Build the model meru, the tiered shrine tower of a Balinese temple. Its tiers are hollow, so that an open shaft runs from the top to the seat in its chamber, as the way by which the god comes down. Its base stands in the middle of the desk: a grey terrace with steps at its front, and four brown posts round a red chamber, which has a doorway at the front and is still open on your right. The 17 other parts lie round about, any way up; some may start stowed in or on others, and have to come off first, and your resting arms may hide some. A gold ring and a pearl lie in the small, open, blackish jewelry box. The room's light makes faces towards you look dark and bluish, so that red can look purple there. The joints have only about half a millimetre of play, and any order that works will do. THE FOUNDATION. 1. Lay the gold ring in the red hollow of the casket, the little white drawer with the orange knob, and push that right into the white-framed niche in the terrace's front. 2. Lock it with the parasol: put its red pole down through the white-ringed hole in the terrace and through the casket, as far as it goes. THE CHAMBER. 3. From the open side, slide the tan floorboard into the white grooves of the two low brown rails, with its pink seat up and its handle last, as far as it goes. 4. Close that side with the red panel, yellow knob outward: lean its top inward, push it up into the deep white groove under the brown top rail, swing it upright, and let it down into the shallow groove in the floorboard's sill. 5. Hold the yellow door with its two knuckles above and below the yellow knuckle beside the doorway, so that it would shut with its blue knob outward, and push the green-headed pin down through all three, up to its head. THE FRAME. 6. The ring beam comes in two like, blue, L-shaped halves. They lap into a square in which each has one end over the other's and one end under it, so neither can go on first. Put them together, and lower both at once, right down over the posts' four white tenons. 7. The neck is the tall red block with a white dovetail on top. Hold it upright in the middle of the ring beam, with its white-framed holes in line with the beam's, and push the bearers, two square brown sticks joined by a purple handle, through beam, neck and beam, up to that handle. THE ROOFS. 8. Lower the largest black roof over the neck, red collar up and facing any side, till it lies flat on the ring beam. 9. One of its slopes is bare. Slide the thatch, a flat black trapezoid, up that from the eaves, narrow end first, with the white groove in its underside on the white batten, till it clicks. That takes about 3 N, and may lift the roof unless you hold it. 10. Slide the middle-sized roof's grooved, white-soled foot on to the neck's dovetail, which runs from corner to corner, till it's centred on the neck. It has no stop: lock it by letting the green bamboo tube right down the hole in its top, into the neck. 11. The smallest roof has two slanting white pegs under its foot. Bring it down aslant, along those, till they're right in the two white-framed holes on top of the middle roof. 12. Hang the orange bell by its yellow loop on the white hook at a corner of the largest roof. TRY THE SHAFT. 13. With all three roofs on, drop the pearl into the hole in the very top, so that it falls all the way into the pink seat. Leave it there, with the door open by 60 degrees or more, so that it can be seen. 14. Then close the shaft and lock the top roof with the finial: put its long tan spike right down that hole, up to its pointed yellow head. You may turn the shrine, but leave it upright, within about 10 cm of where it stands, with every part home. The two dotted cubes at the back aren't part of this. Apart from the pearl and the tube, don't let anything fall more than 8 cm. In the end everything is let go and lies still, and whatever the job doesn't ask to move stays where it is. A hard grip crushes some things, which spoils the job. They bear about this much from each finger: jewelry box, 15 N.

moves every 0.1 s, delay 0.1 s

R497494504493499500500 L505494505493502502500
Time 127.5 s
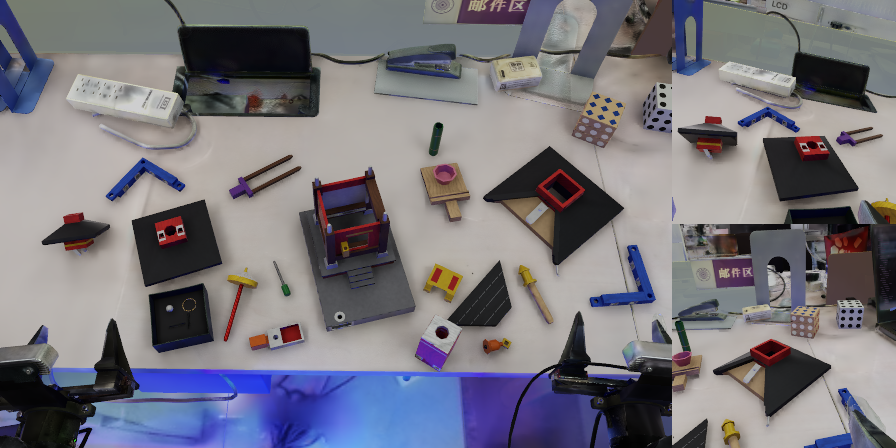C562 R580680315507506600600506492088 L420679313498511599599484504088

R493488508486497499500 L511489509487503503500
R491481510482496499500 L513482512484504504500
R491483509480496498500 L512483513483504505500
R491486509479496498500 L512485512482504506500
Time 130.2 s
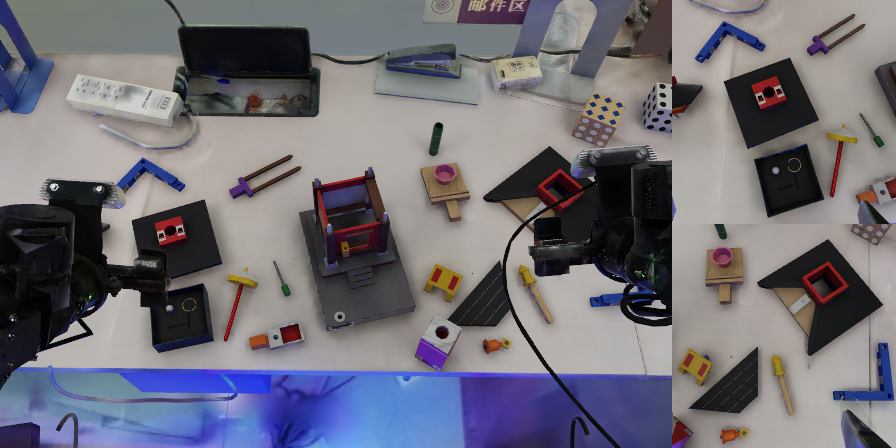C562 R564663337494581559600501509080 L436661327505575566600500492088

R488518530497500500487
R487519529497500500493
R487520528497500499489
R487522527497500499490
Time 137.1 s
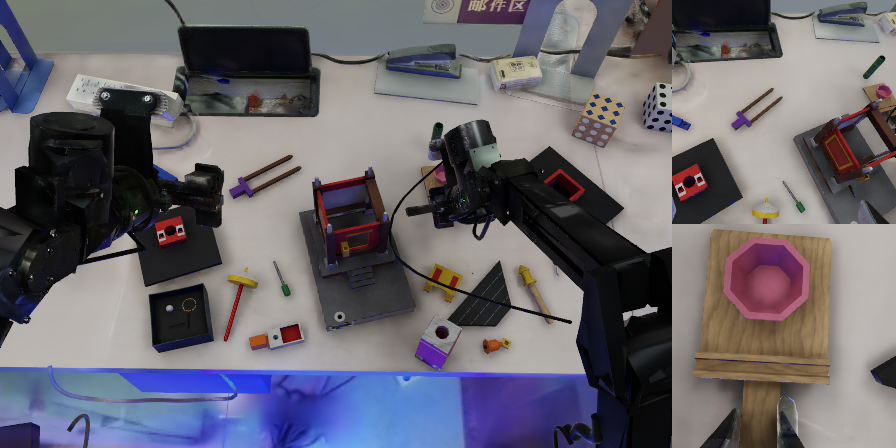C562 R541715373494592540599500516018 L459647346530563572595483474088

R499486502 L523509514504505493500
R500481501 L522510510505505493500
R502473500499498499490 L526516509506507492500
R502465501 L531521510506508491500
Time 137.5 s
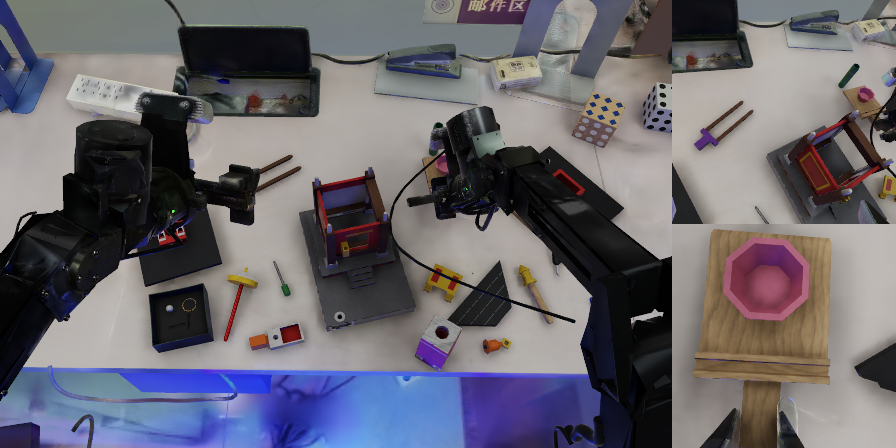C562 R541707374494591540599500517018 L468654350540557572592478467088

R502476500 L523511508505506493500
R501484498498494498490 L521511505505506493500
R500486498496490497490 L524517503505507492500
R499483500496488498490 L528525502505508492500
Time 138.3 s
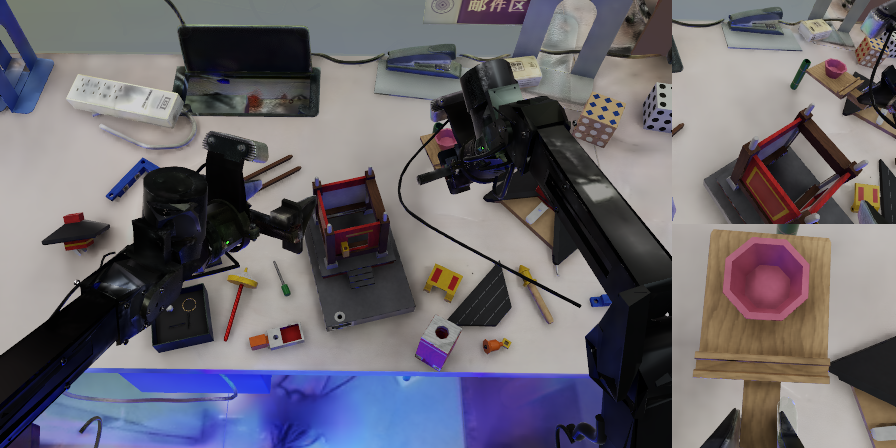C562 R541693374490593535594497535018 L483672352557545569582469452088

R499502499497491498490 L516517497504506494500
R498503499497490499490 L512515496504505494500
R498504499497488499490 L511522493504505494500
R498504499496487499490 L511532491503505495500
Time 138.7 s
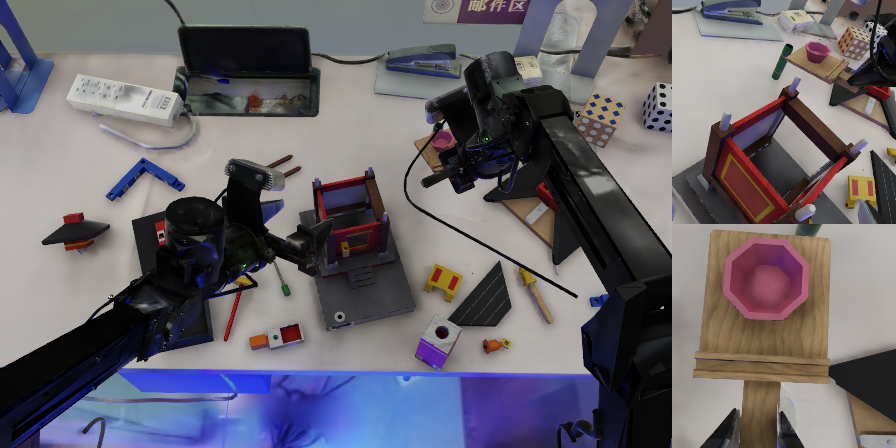C562 R541693374487594531588497547018 L488683350564540566577466446088

R499504499497490499490 L509518494503504496500
R498505498497487499490 L507514492504504496500
R498506498496483499490 L506519488504505495500
R498508498496479500490 L504517490502504497500
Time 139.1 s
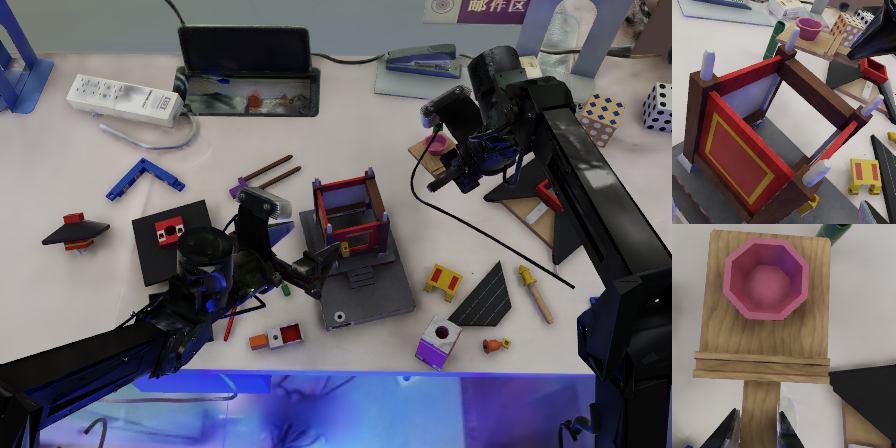C562 R541693375484595526580497560018 L490693347568536564574464443088

R498509496496478500490 L504501496502502497500
R498509496496478501490 L503492500503501497500
R497508496496478501490 L502496499
R497509495497478502490 L501498499
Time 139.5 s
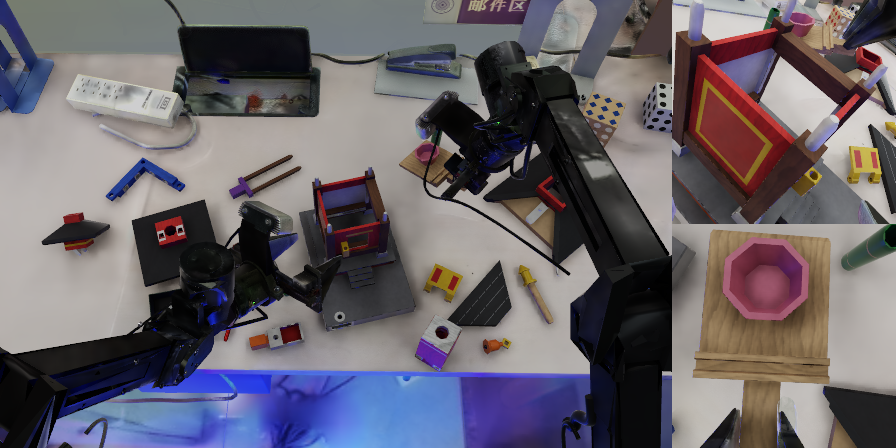C562 R541695374479596517561500579017 L491694346569534564572464441088

R497510494497478503490 L501499498
R497509495497478504490 L501499498
R497509495498478504490
R497509494498478505490
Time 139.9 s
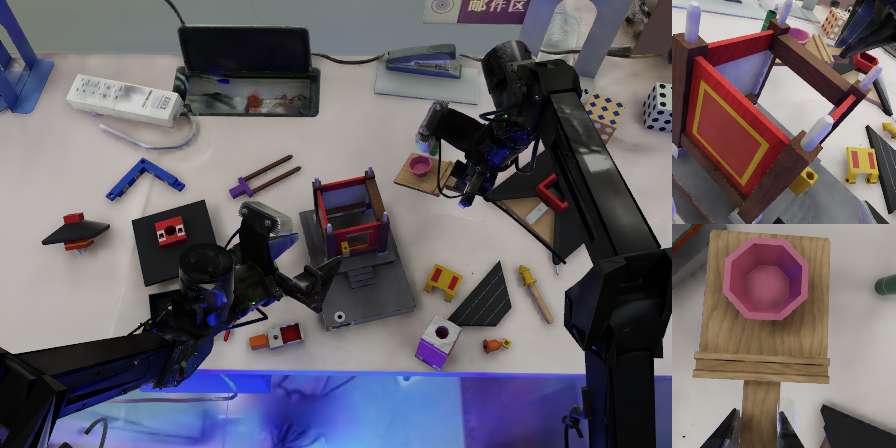C562 R541698373472596509539503592017 L491694346570533564572463441088

R497509494499478506490
R497509493499478506490
R497508493499478507490
R496508493500479508490
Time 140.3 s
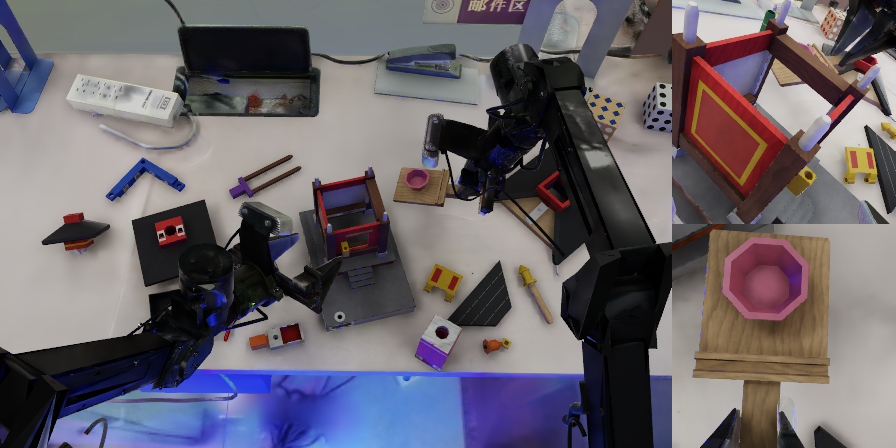C562 R541700372465594501513503599017 L491694346570533563571463441088

R497509492500479508490
R497510493501479509490
R496511492501479509490
R492508492500485508490
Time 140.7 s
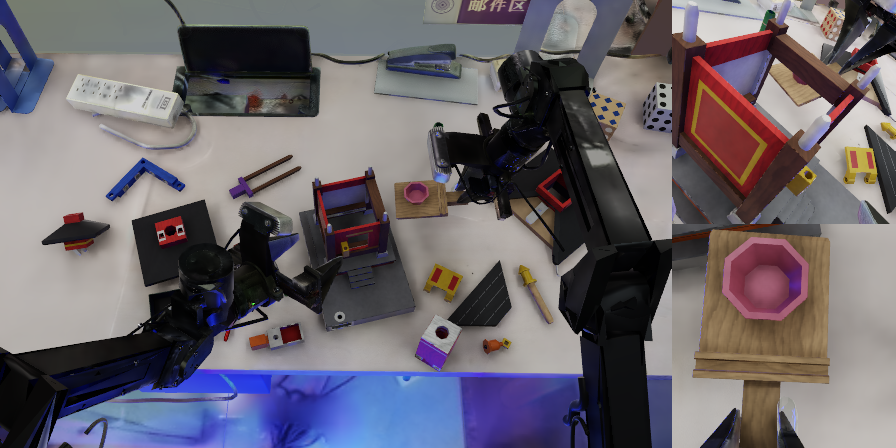C562 R541703371458590494488501599017 L491694346570533563571463441088

R490505493500491506490
R488503494499495504490
R488501495500496504490
R487500495500496504490
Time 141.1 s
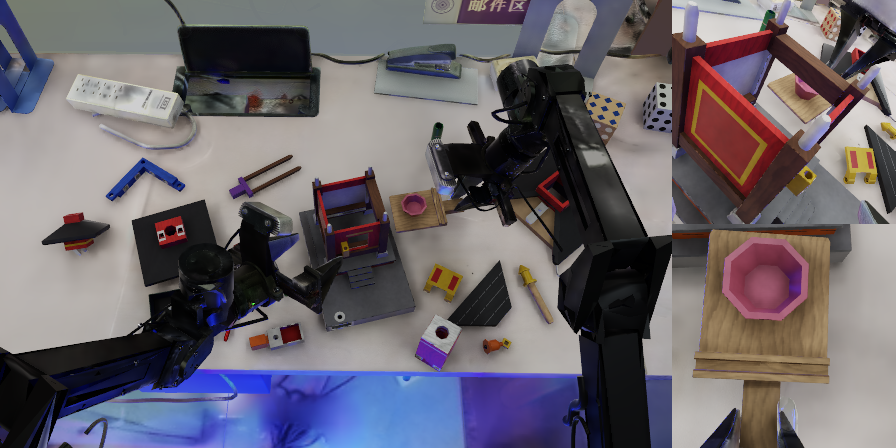C562 R539705369455589491480500598017 L491694346570533563571463441088

R489500496500496504490
R491499496499498503490
R494498496499499503490
R495499497
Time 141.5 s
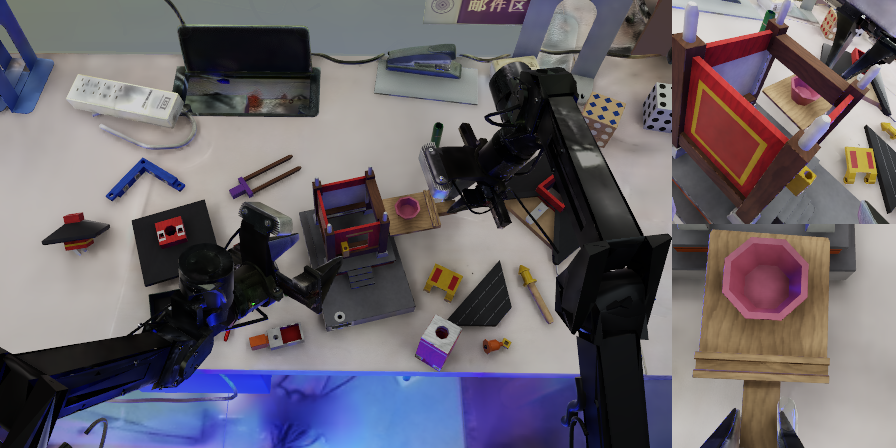C562 R538706369455589490477499597017 L491694346570533563571463440088

R495498498
R496497498
R496498497
R497499497
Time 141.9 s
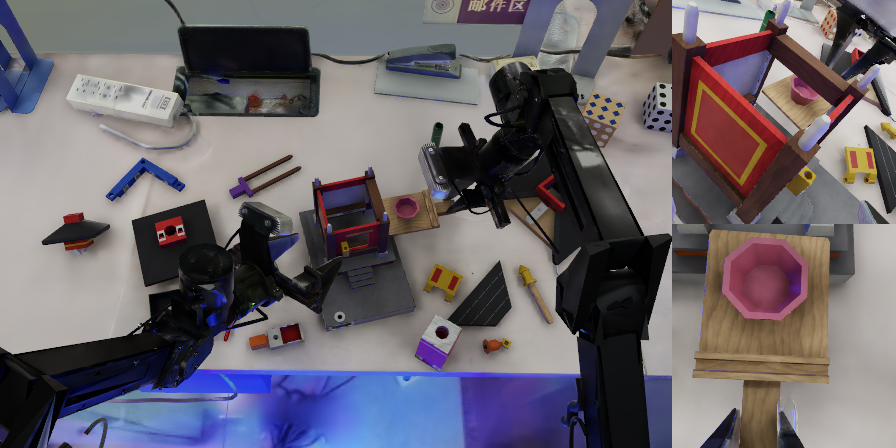C562 R537705369453588490477498597017 L491694346570533563571463440088

R498500498
hold
hold
hold
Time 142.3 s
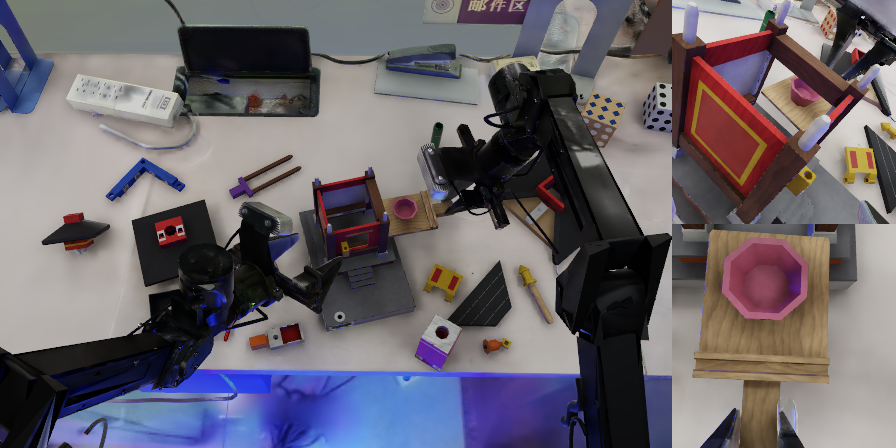C562 R536705368452587490477499597017 L491694346570533563571463440088

hold
R497499499499497501490
R495499498499494502490
R496503496498495501490
R499505496497497500490
R500504498
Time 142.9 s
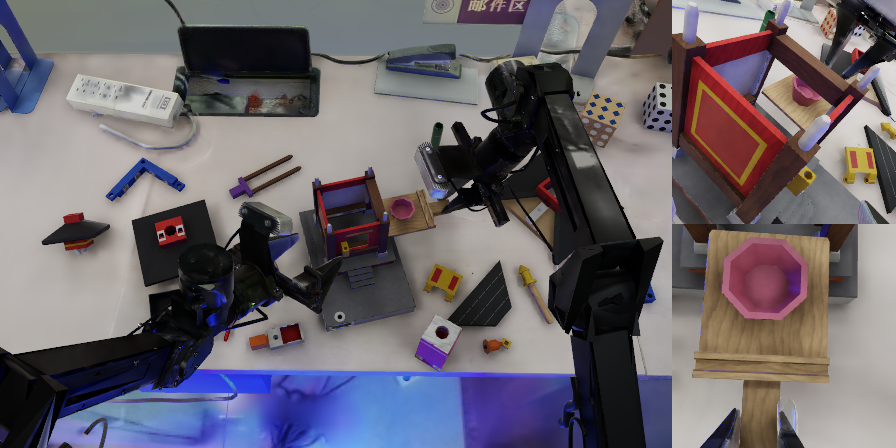C562 R535704368452587487471498596017 L491694346570533563571463440088

R501505498
R501505499
R500503500
R500502500
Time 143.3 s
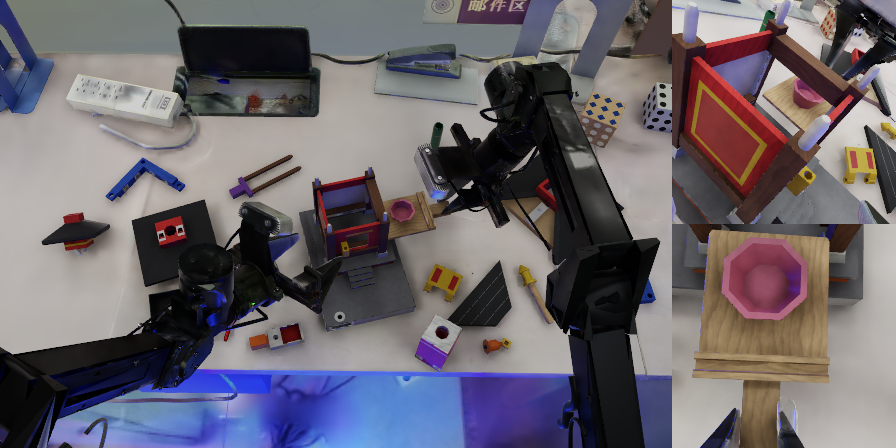C562 R535705368452586486471500596017 L491694346570533563571463440088

R500502500
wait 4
R500501500
R499501500
hold
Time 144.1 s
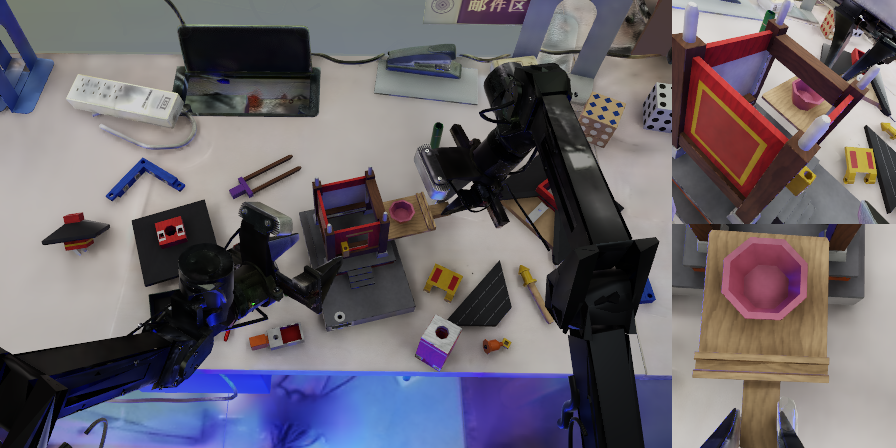C562 R535705368452586486471500596017 L491694346570533563571463440088

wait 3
R498500500
R496500499
R494500499
R494499498
R493498498
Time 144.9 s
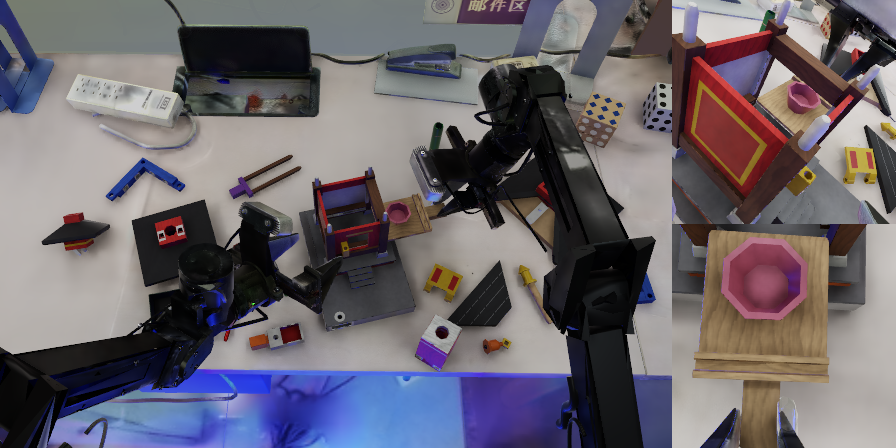C562 R533706368452586485471500596017 L491694346570533563571463440088

R493497498
R493496498
R494496498
R493496497
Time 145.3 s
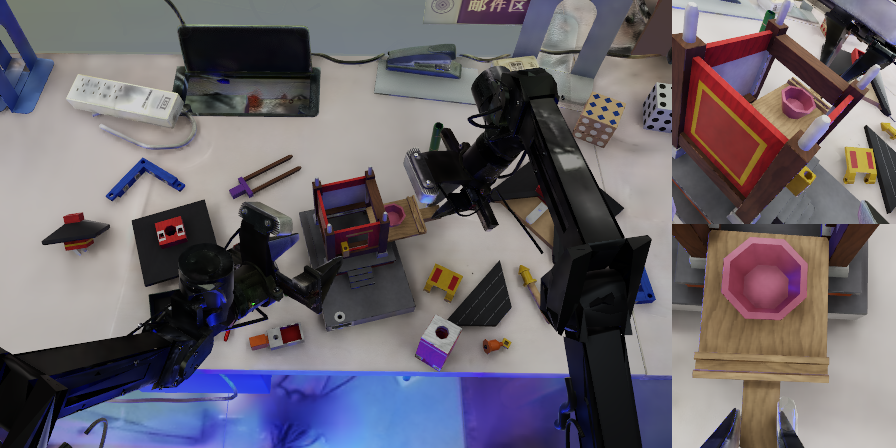C562 R532707367452587485471501596017 L491694346570533563571463440088

R491496497
R491496498
R491496498
R491496497
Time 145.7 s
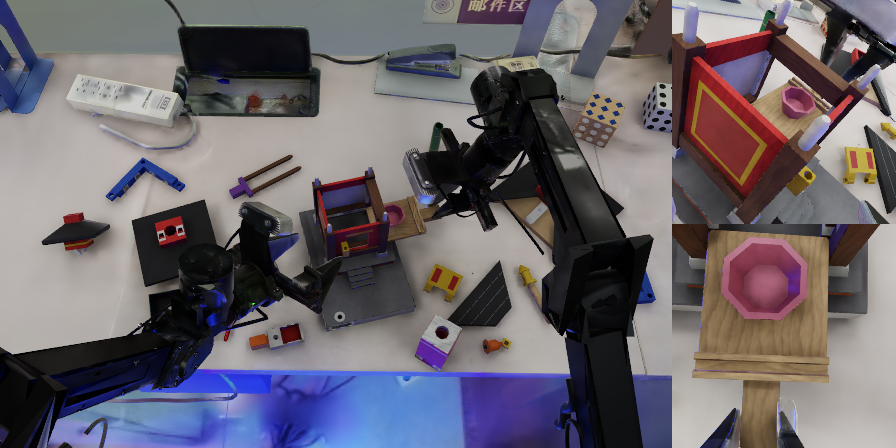C562 R532706367453587486472500596017 L491694346570533563571463440088

R491496497
R491497497
R491496497
R491496497
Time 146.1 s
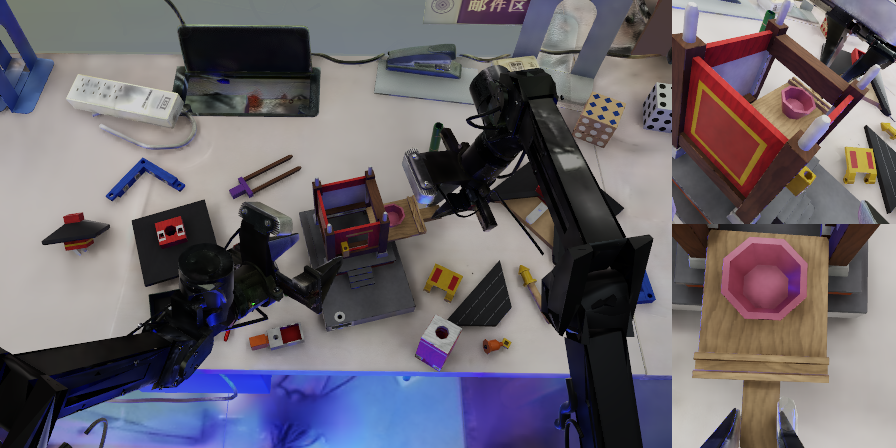C562 R532706367454588486472500596017 L491694346570533563571463440088

R492497498
R492497498
R493497498
R494497498499500503490
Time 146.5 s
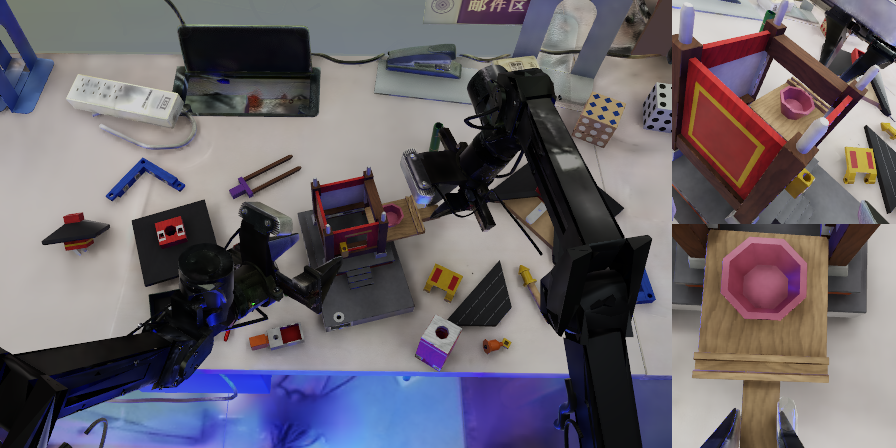C562 R531706367454588487471500596017 L491694346570533563571463440088

R495497498499501503490
R496497498
R496498499
R497498499
